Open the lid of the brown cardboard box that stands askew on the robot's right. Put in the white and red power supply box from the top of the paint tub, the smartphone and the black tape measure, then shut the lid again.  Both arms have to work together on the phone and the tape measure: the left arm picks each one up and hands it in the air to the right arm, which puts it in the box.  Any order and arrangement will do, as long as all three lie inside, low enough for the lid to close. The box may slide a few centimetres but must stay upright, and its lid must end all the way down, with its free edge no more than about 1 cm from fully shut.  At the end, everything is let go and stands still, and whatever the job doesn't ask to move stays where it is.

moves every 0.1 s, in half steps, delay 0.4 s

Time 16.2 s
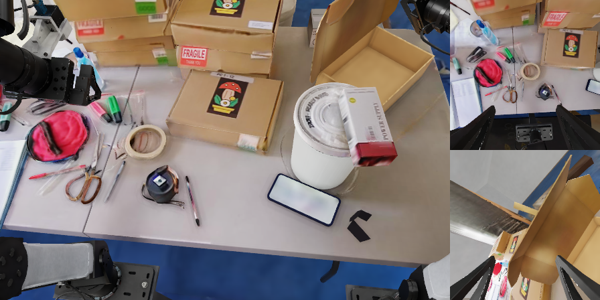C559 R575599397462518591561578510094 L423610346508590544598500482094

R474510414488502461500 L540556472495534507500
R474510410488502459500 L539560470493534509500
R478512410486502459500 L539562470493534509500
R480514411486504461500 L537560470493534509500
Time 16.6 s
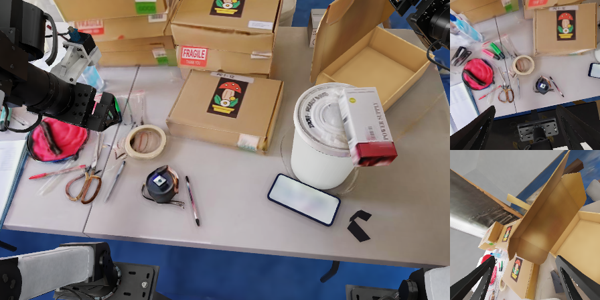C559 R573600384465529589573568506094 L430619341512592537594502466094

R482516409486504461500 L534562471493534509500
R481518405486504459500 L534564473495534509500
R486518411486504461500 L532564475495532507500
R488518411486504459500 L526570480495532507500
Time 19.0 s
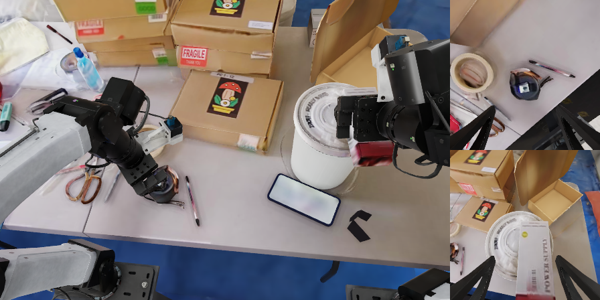C559 R551617336496570571600503503094 L447658330515598513557502418094

R517488486504506496500 L497504492
R517488486504506496500 L497502494
R515488489504506496500 L497502494
R509492493 L497502494
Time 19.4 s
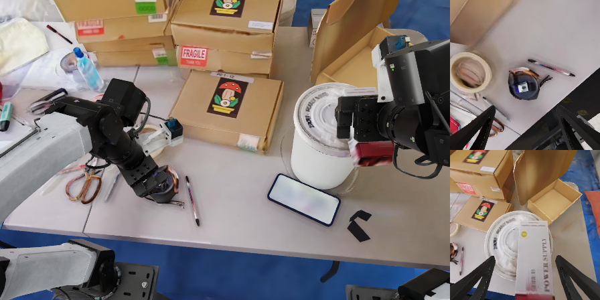C559 R552617336496570571600503503094 L447659330515598511556501417094

R504498498 L497502494
L497502494
L497502494
L498502496
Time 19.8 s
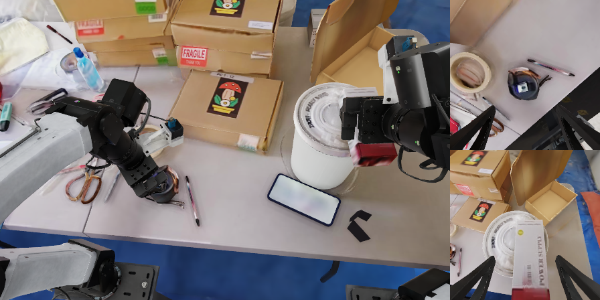C559 R553615335499569572600501501094 L447659330515598511556501417094

hold
hold
hold
R506510503492500501500 L500504504500506500500
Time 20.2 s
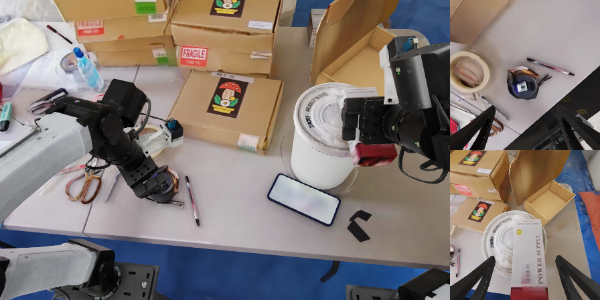C559 R554615334500569572600500500094 L447659329515598510556500417094

R513522509484502501500 L503506510500512500500
R512538517486502501500 L505510514500516500500
R504546526490500501500 L508508519502520498500
R497550528 L510506519504516498500
R493556535 L510504519506510495500
R493544535502494502500 L510504517506504495500
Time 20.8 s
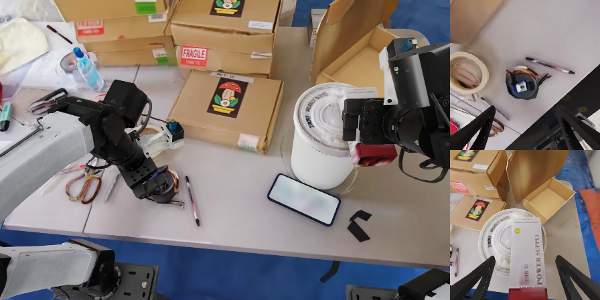C559 R556618335502573569600500497094 L447661329514599508553499415094

R491528531506494503500 L509508515505502493500
R490510527506494503500 L509512511504500496500
R492506523506496503500 L507514507
R494504519504496504500 L509514509
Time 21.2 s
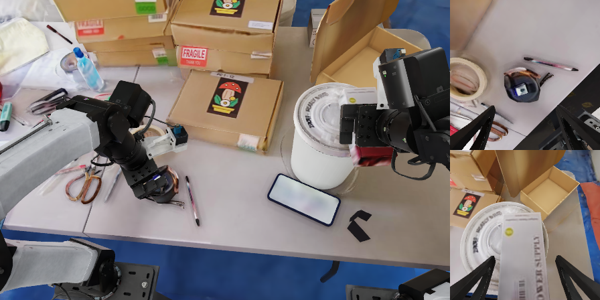C559 R556628337503576565600499497094 L447662330513599507547500412094

R495504514 L507514509504498496500
R497506510502496502493 L507508509504498496500
R497506510500496500493 L507504509
R497506508500496500486 L507498509
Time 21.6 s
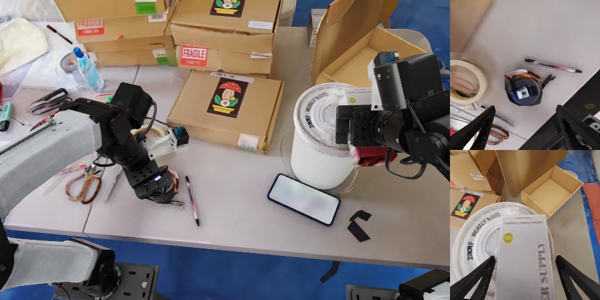C559 R556629339502574567600500497094 L448664331513599507547500411094

R497506508500496500486 L507498507
R497504508500496502486 L505500506
R497504508500496502486 L505498506
R497504508500496502486 L505498506
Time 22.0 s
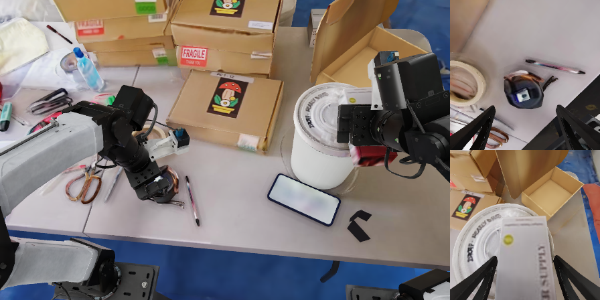C559 R556629340501574567600500498086 L448666331514599508547501411094

R497504508500496500486 L505498506
R499504508502498500486 L505498506
R501504508502498500486 L505498506
R501504508500500500493 L506498503
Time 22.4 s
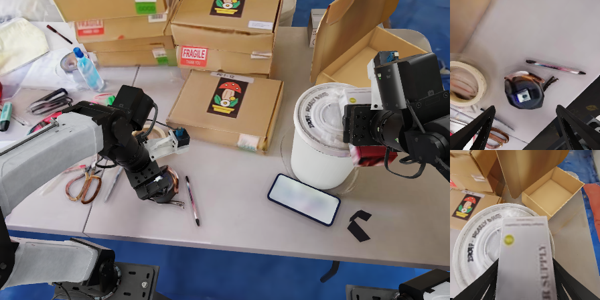C559 R555629340500574567600501498063 L448666331514599508547501411094

R501504508500500500493 L506500503
R503484508502500500493 L506508501
R505464510504500500490 L506516501
R511434515508498499490 L506526501
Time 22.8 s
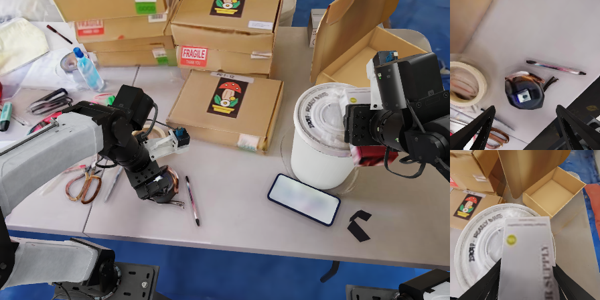C559 R555629340500574567600501499060 L448666331514599509547501411094

R514406521510498499490 L506528501
R510410521512496501490 L508522503
R519432536510490501490 L509518505
R535460549504482500490 L509518507
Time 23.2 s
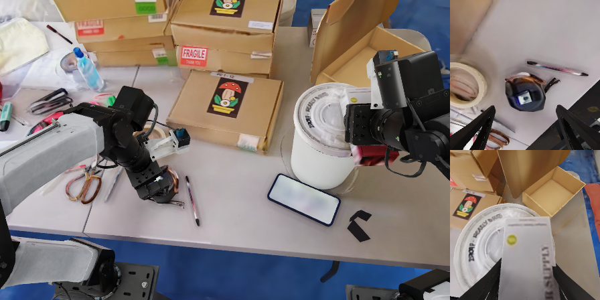C559 R556628340501575567600500499060 L448667332514599509547501411094

R544468564502478500490 L509520505
R539466575506470499490 L510520503
R531462578510466501490 L510520503
R529462580510462501490 L510520503
